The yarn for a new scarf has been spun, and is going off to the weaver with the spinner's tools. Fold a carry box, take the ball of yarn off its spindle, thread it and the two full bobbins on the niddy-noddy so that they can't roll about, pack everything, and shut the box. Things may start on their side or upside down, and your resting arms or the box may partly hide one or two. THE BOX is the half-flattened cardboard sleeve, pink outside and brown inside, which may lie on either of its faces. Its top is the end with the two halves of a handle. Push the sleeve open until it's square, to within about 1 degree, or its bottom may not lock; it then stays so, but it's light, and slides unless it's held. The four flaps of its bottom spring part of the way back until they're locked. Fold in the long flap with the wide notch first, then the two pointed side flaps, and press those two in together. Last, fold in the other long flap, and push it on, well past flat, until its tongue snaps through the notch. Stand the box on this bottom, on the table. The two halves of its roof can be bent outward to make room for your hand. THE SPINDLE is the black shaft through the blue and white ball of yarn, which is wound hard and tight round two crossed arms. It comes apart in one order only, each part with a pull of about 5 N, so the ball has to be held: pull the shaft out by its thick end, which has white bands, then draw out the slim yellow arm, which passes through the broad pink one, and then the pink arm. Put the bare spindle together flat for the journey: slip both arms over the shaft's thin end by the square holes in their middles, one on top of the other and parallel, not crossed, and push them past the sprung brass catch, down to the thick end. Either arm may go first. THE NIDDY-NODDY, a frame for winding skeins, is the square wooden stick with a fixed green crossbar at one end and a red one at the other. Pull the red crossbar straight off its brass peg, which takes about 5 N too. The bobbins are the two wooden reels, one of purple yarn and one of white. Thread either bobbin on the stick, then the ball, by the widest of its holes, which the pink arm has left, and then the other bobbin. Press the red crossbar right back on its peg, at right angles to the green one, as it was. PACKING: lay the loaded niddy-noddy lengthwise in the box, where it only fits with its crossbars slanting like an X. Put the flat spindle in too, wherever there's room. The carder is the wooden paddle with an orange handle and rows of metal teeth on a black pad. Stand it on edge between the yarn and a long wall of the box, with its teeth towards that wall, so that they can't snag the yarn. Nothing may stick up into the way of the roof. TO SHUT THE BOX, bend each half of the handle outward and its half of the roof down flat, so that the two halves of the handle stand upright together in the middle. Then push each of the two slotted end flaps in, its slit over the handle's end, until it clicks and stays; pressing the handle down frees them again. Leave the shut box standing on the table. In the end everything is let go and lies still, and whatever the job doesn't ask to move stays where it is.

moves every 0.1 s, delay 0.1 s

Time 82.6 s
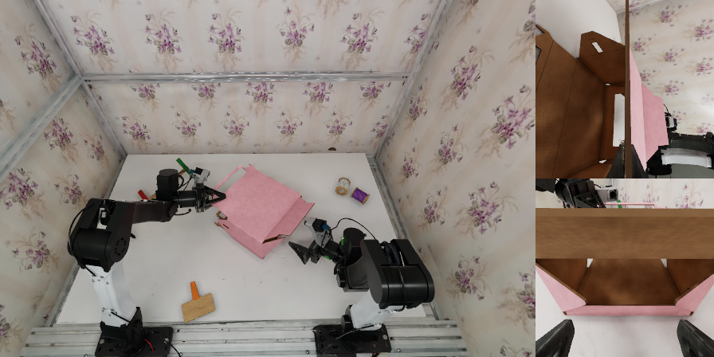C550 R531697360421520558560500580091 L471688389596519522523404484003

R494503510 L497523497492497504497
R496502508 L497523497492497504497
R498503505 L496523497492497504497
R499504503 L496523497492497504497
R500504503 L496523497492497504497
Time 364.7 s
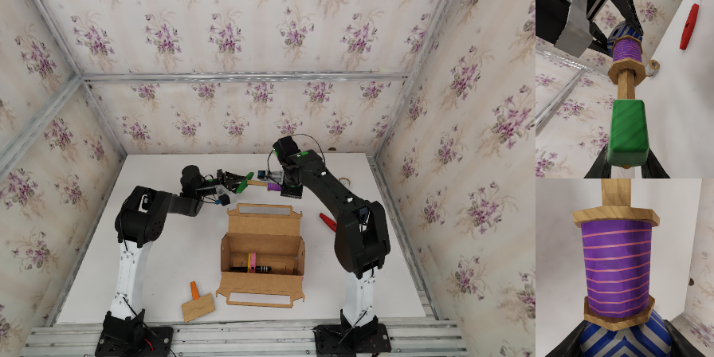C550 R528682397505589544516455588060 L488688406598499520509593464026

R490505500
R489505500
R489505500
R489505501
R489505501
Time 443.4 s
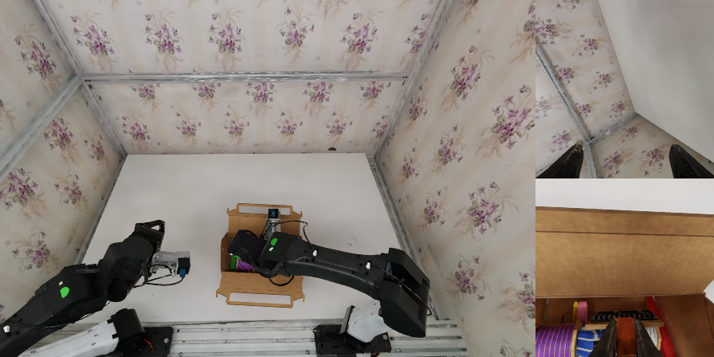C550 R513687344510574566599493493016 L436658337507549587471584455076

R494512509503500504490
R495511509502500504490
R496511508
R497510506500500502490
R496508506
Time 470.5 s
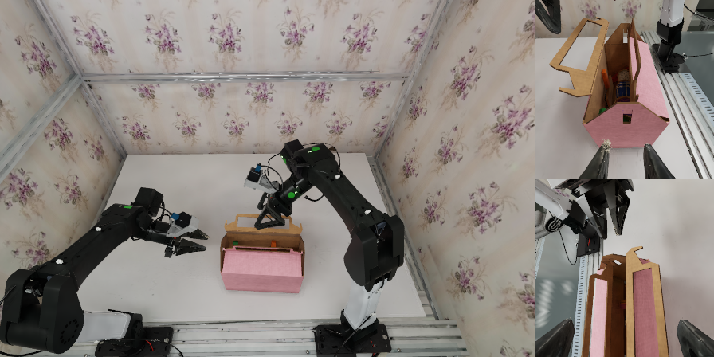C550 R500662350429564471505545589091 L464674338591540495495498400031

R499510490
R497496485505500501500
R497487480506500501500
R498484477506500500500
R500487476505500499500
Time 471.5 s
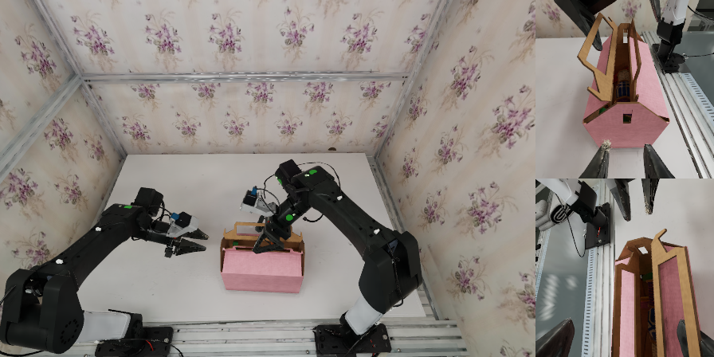C550 R498666334432566468502545589091 L464674338591540495495498400031

R503499492503502498500
R503502501511501495500
R503505509518500491500
R504512512526499488500
R505516515532499485500
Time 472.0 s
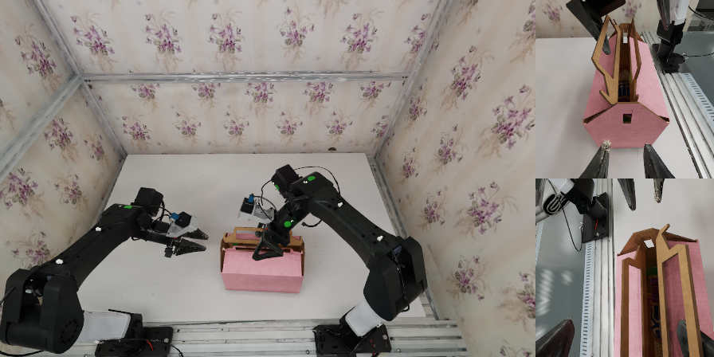C550 R498669333437572472503538593091 L464674338591540495495498400031

R506520516534500485500
R505521518535500485500
R505513519527502489500
R504504519519503494500
R503496518513504498500
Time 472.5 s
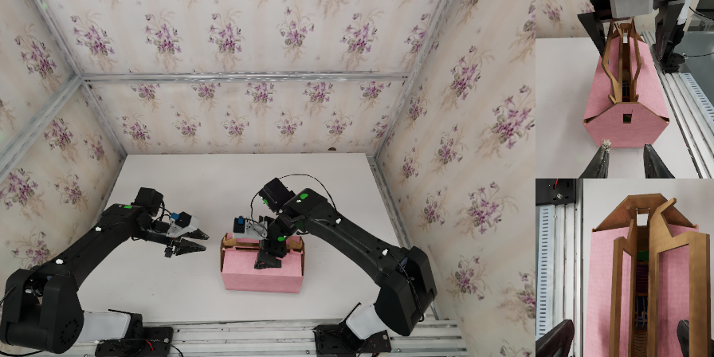C550 R499677334451587492501509600091 L464674338591540495495498400031

R502494513510504499500
R502494509508503500500
R502493508507503500500
R501493505505502501500
R500494503503502501500
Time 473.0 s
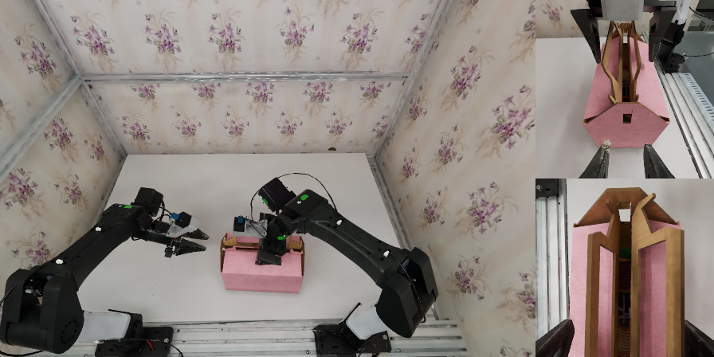C550 R500677337452588500504502600091 L464674338591540495495498400031

R499497502
hold
hold
hold
hold
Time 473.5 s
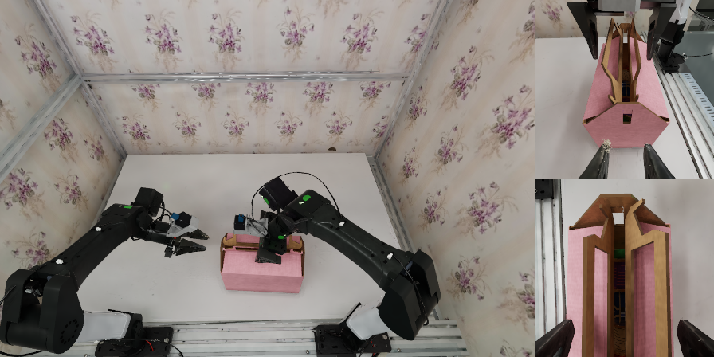C550 R500676337452588502505501600091 L464674338591540495495498400031

R500500498500499500460
R500501497500499500460
R500501496500499500467
R500502495500500500487
R501503496500500500464
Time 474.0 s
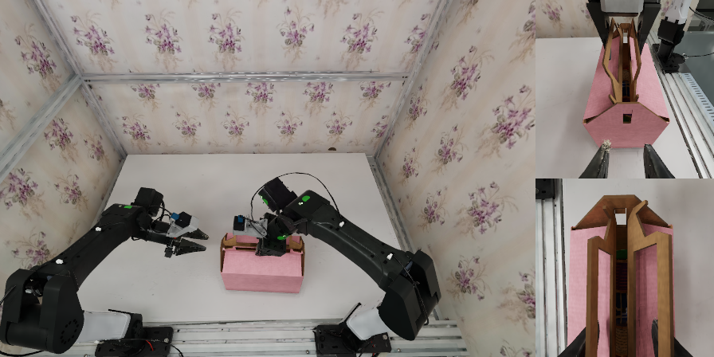C550 R500676336452587502504501600041 L464674338591540495495498400031

R501504497500500500470
R501505499500500500484
R501506500
R501508500
R501510499
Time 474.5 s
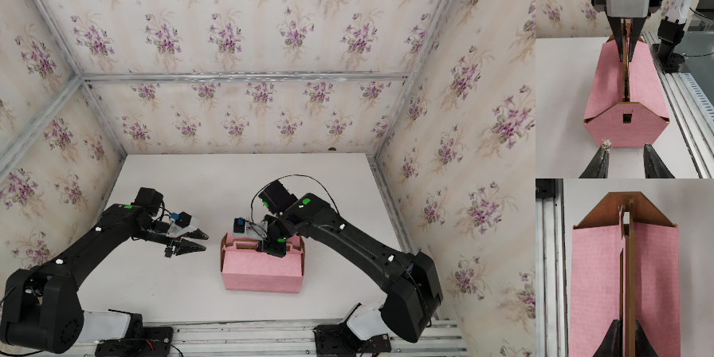C550 R500677336451587502504500600012 L464674338591540495495498400031

R502512499
R502512499499500499500
R502512499
R502512499
R503511499
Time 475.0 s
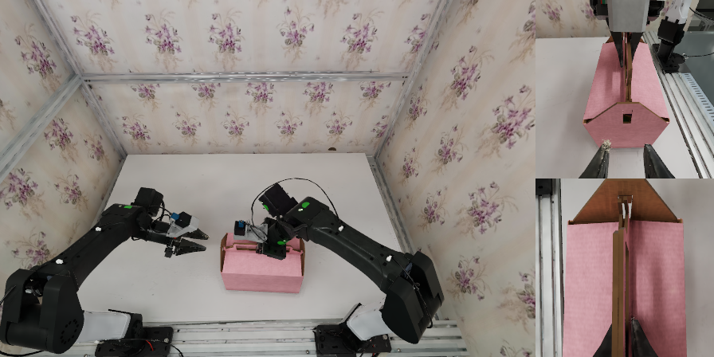C550 R500681336451587502504500600012 L464674338591540495495498400031

R503511498498500498500
R503512498498500498500
R504511498498500498500
R504510498498500498500
R504508498498500498500
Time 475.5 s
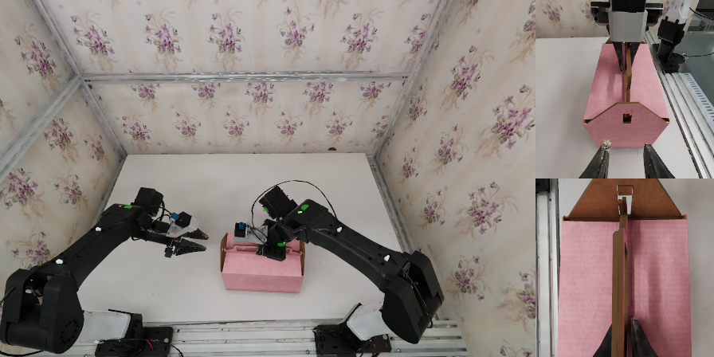C550 R500683336451587502504500600012 L464674338591540495495498400031

R504507498498500498500
R504507498498500498500
R504506498498500498500
R503505498498500498500
R502504498
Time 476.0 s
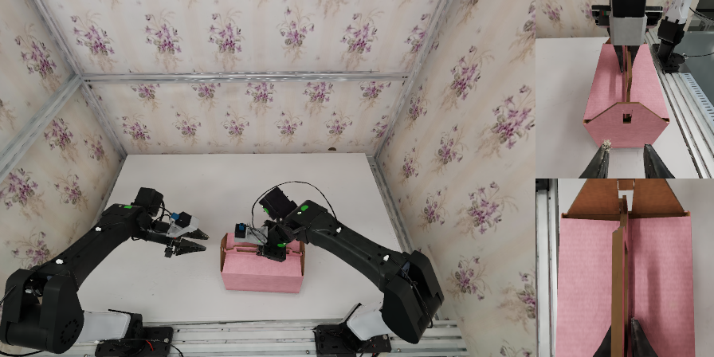C550 R500683336451587502504500600012 L464674338591540495495498400031

R502504498
R502504498
R502503498
R501503498
R501503499
R501502499
R501502499
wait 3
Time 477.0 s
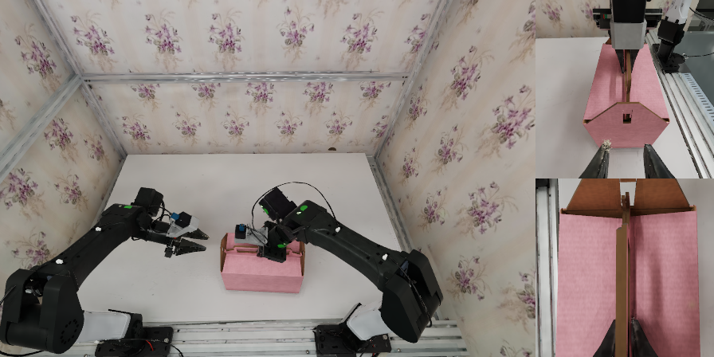C550 R501684335452588501504502600012 L464674338591540495495498400031

hold
hold
R499499501500500500489
R499499501500500500489
R499499500500500500495
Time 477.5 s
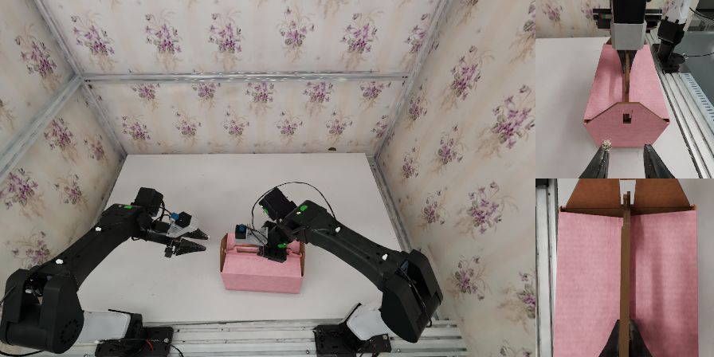C550 R501684335453588501504501600006 L464674338591540495495498400031

R499499500500500500495
R499499501500500500495
R499498501
R499497502
R499496502
R499495502
R499494502
R499494502
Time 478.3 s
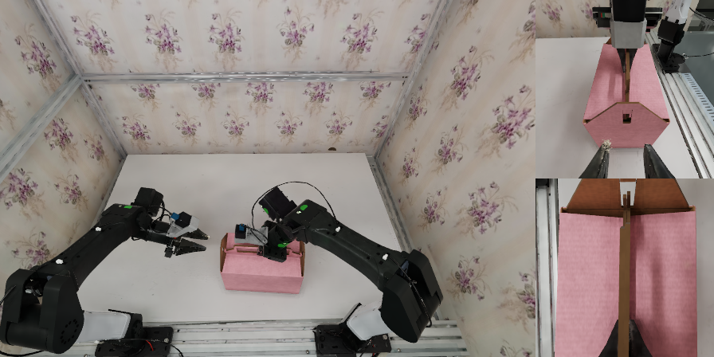C550 R501684335453588501504501600006 L464674338591540495495498400031

R499494502
R498495502
R498495502
R498495502
R498496502
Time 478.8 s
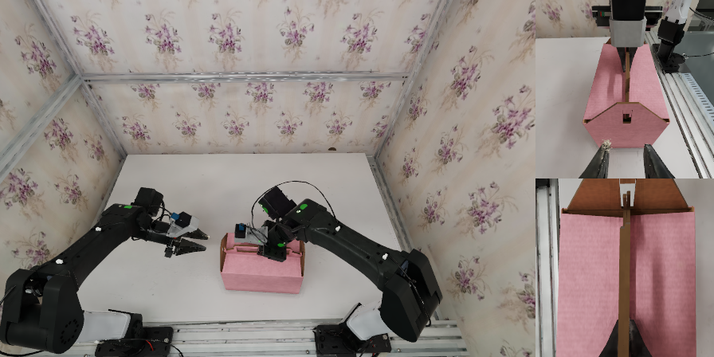C550 R501683335453588500504502600006 L464674338591540495495498400031

R498496502
R499496502
R499496502
R499497501
R499497501
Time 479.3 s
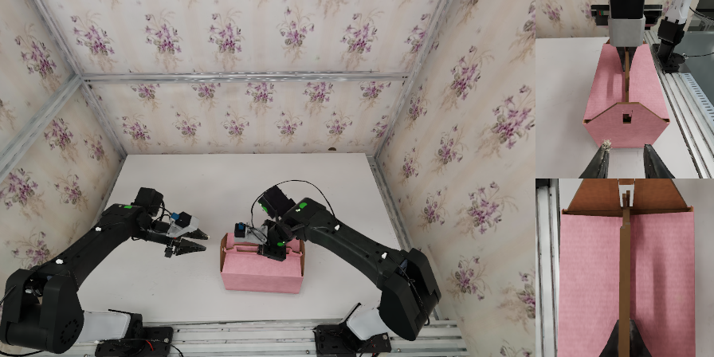C550 R501683335454589500504502600005 L464674338591540495495498400031

R499497501
R499498501
R499498501
R499498501
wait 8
R499498500
R499497500
R499497500
R499496501
R499496501500501501526
R499496500500501501526
R499497500500501501519
hold
hold
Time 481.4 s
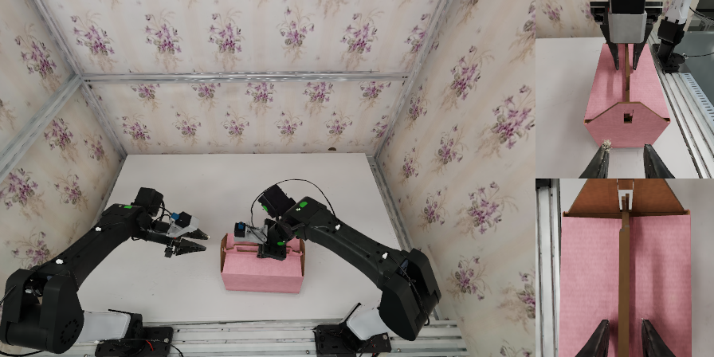C550 R501682335453588500503502600030 L464674338591540495495498400031

hold
hold
hold
hold
hold
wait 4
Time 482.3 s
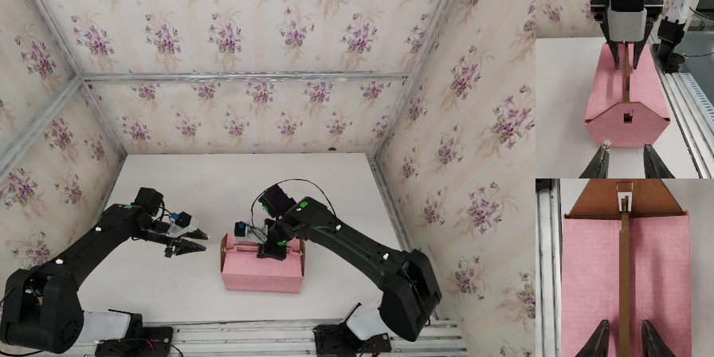C550 R500682335453588500504502600029 L464674338591540495495498400031

hold
R510483500
R520465500
R531448502500499500500
R537442501499497500500
R546452496495494500500
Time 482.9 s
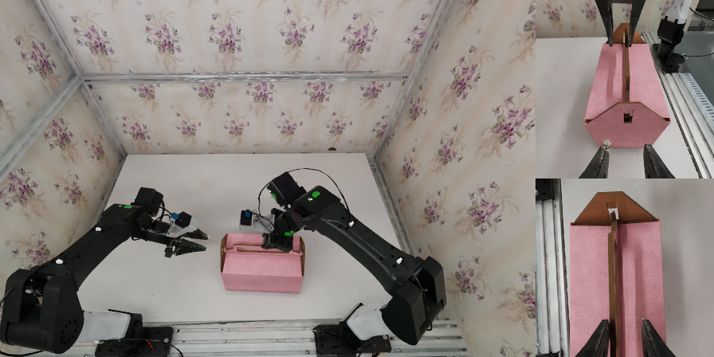C550 R507666339450586505508499600030 L464674338591540495495498400031

R552463492492492499500
R551490488491490501500
R546511486490489503500
R536524485490489504500
R531529483494490507500
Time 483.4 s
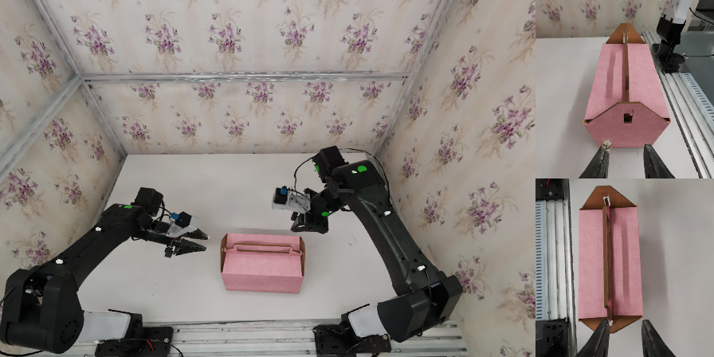C550 R527658342446584501507504600030 L464674338591540495495498400031

R527530483498491510500
R525530483500493511500
R518523488502493511500
R512519490504494511500
R509517491505495510500
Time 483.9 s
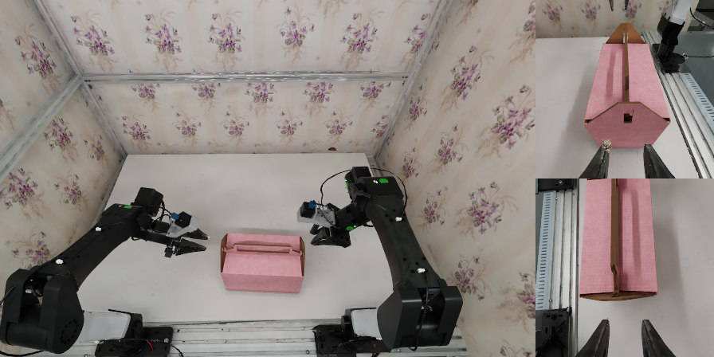C550 R538668338438578499505506600030 L464674338591540495495498400031

R508516490504496509500
R506513491504497508500
R504512492503497507500
R503511492502497507500
R502510492501498506500
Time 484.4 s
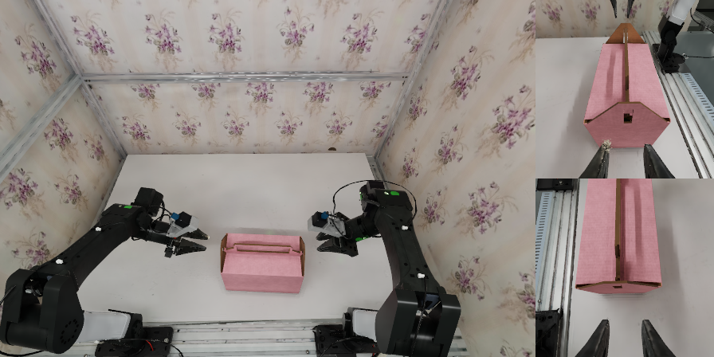C550 R542672336432573503505500600030 L464674338591540495495498400031

R502510492500498506500
R502510492500498506500
R502509492499498505500
R500507492499498504500
R498505493498498503500
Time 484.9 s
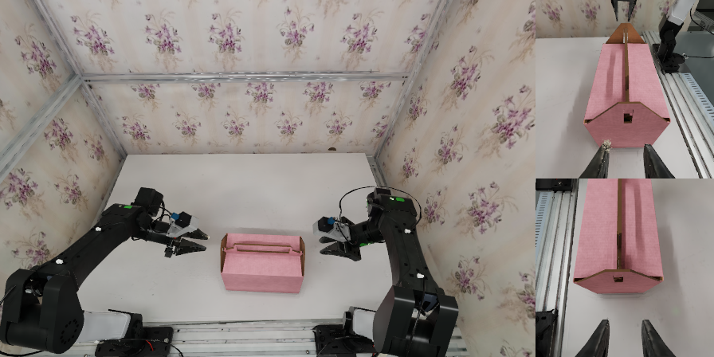C550 R544674335429570506505497600030 L464674338591540495495498400031

R497504493497498503500
R497504493497499503500
R497504493497499503500
R497504493496499503500
R498503494497499502500
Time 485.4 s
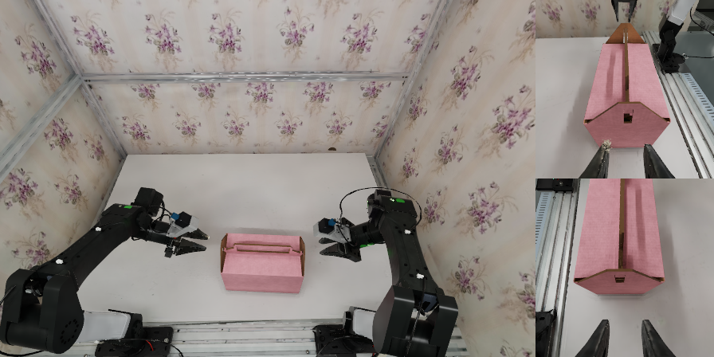C550 R543675334428569505504496600030 L464674338591540495495498400031

R499502495497499501500
R499502496497500501500
R499501497
hold
hold
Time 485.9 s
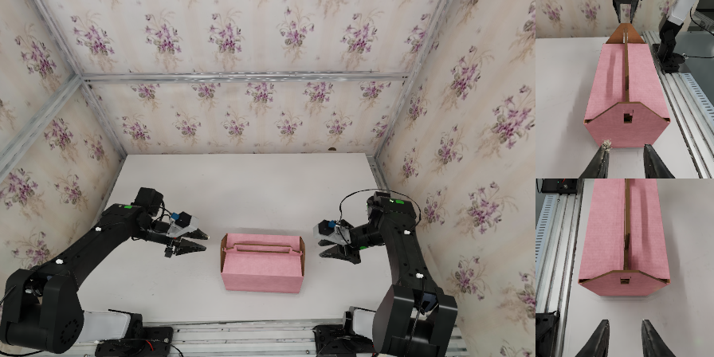C550 R543675333427568504503498600030 L464674338591540495495498400031

hold
hold
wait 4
R494501501 L506502499
R487502501 L512504499
R489502502 L511504499
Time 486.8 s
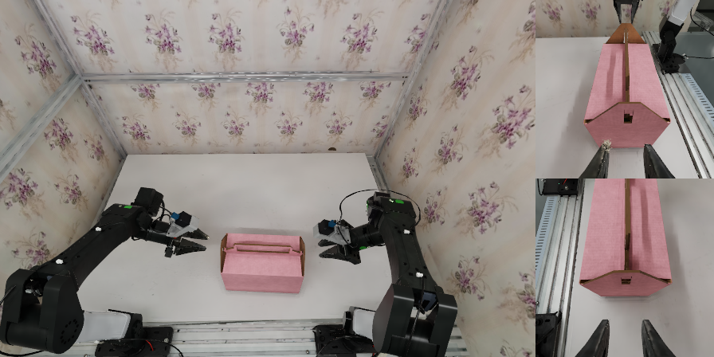C550 R542676333427568502504501600030 L465674338591540495495498400031

R487501503 L512504497
R489499505503501500500 L511503499
R487499504504501500500 L511504498
R491499504504501500500 L508504500
R491498504504501500500 L506504501
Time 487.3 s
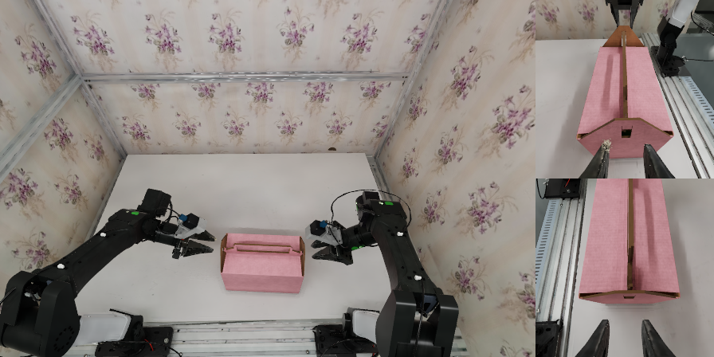C550 R538677333427568501503502600030 L470675337592540494494497400031

R491498505504501500500 L507504500
R490499504504500500500 L508505498501498501500
R490499504504501500500 L508505498
R491498505504501500500 L506503500501498501500
R494497505504501500500 L504502502
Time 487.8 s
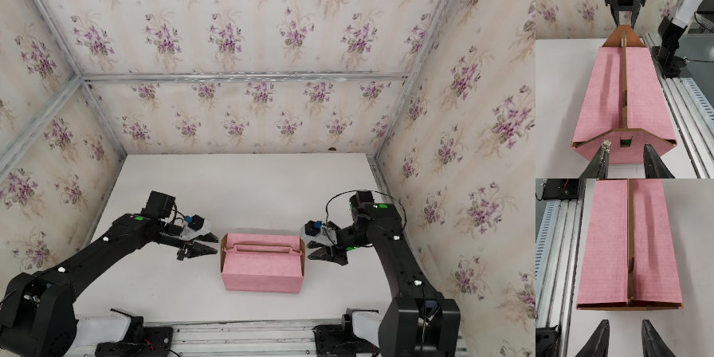C550 R535678333427569501504502600030 L472676337592540494495497400031

R497497505504500500500 L502502501
R498497504504500500500 L501503500
R498497504504500500500 L500503499
R498497504504500500500 L500503498
R499498503504500500500 L500502498
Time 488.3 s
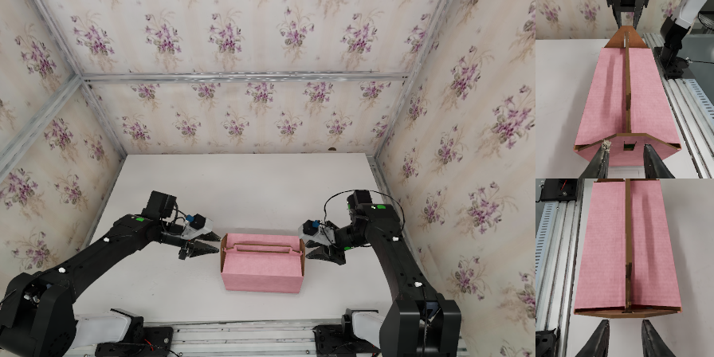C550 R534677334427569502504501600030 L473676337592540495496497400031

R499498502
hold
hold
hold
hold
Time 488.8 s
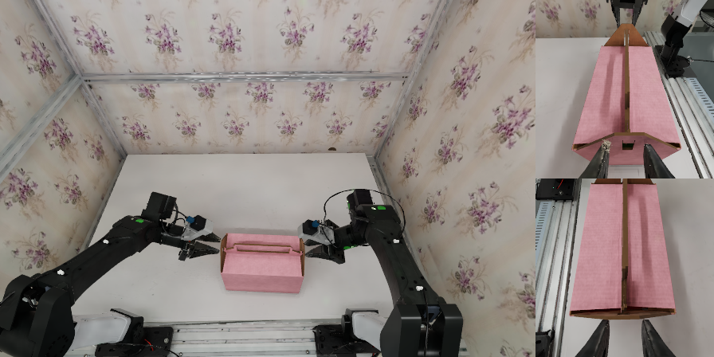C550 R534677334427568505504498600030 L473677337591541496496498400031

hold
R498501499 L503500500
R495501499 L506500500
R493500500 L508500500
R492500501 L508500501
R492500502 L508500502
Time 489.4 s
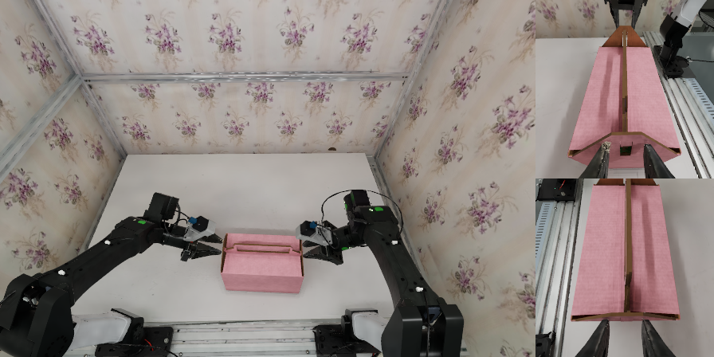C550 R532677334427568503503499600030 L475677336591541495496498400031

R492501502 L508500502
R495501503 L506500502
R495501503 L506500502
R495502504 L507500503
R495502503 L506500502
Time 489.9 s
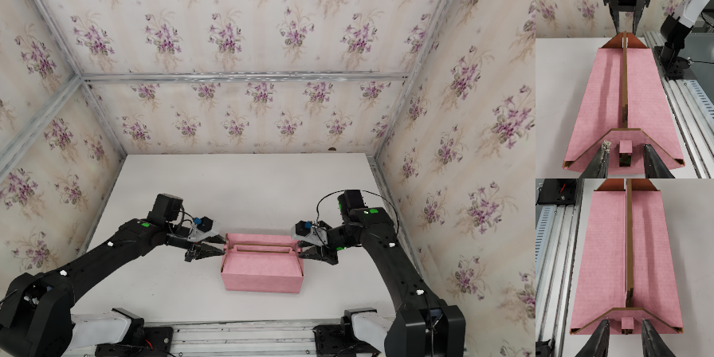C550 R528677333426568503503499600030 L478677336591541495496497400031

R498502504 L504500503
R501501504 L502500503
R502501503 L501500503
R502501503 L501500502
R502501503 L501500502
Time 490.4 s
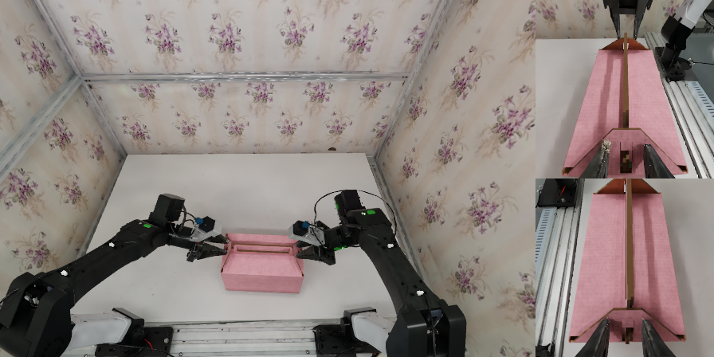C550 R527677334426567503504500600030 L478677336591541496496498400031

R502501503
R502502502
R502501501
hold
hold
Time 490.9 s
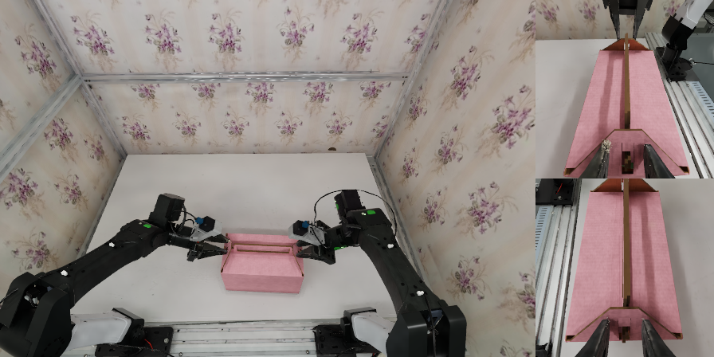C550 R528678334427568504504498600030 L479677337591541496496498400031

hold
hold
R507493500 L491494501
R514486499 L482486501
R520479498500499500530 L473478500500500500528
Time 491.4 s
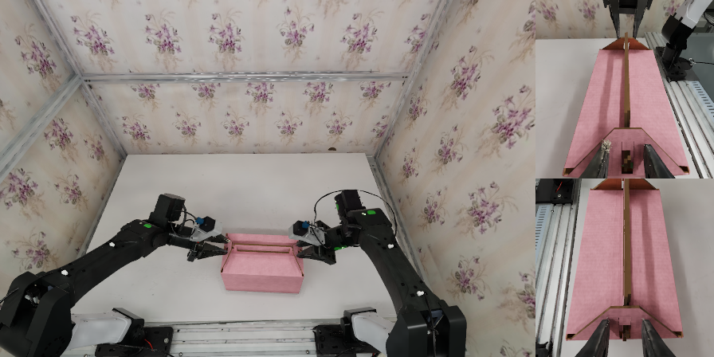C550 R529677334428569505505499600030 L477677337591542496497497400031

R523476498500498501530 L469470498501501499528
R526475494498497501517 L465465493500503498516
R528474491497496502500 L462462489499504498500
R518480489498495502500 L473471486498504497500
R507488488498495503500 L486484483496505497500
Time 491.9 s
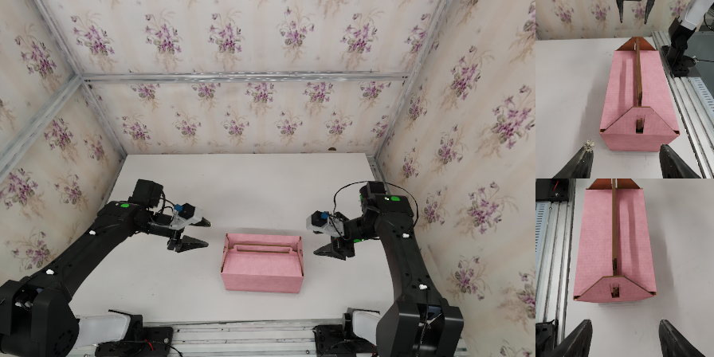C550 R541668336429570509509496600060 L464665342590543502501502400059

R498495488497495503500 L496494481495505497500
R497496493497496503500 L499493487496504497500
R497496496498498502500 L500492491498502496500
R498496497498498502500 L501490494499501496500
R498496499 L501491496499501496500
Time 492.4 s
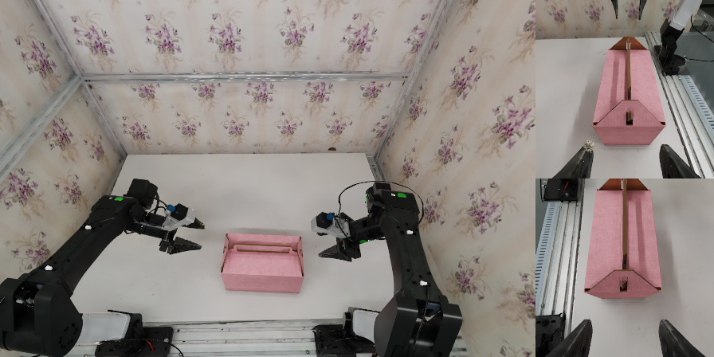C550 R541667333428570504504498600060 L463666338590542496497498400059

R498496500 L501493497
R498497500 L500495498
R499498500 L499498499
hold
hold
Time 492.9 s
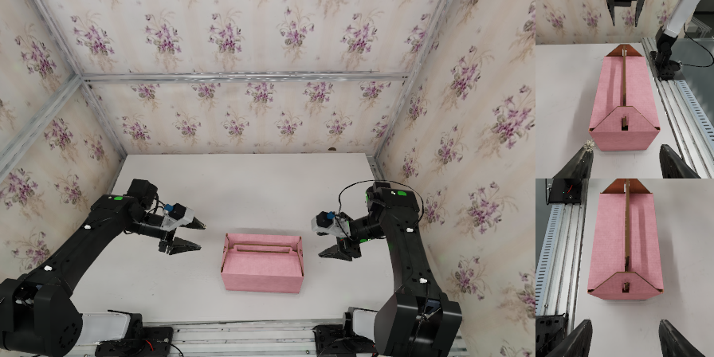C550 R541666333428569503503499600060 L463664337592540495495498400059

hold
hold
hold
hold
hold
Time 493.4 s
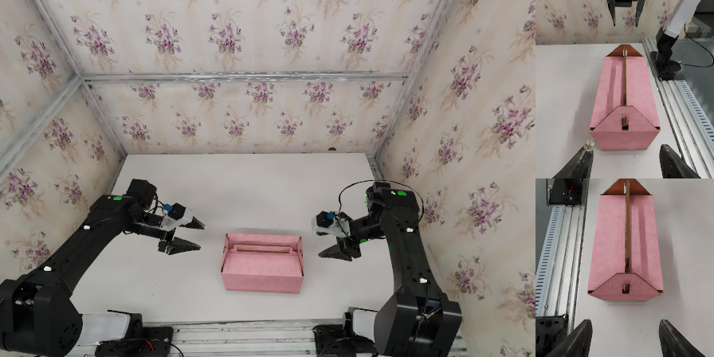C550 R541666333427569503503499600060 L463664337592540495496498400059

hold
hold
hold
hold
hold
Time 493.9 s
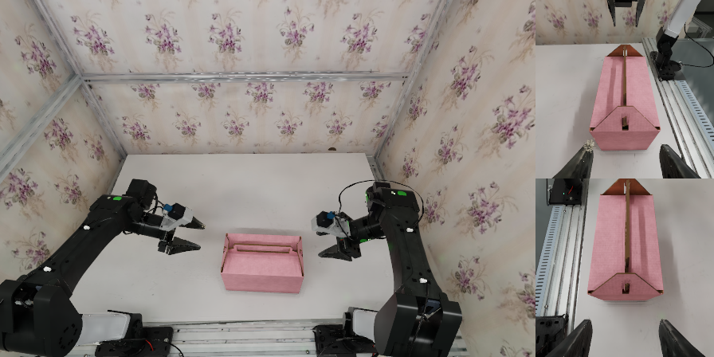C550 R541666333427569503503499600060 L463664337592540495496498400059

hold
hold
hold
hold
hold
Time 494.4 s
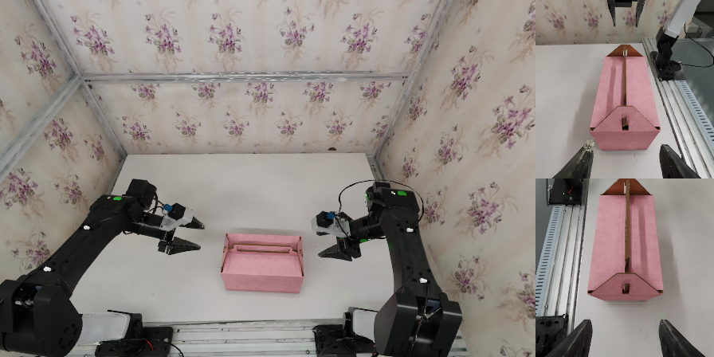C550 R541666333427569503503499600060 L463664337592540495496498400059

done
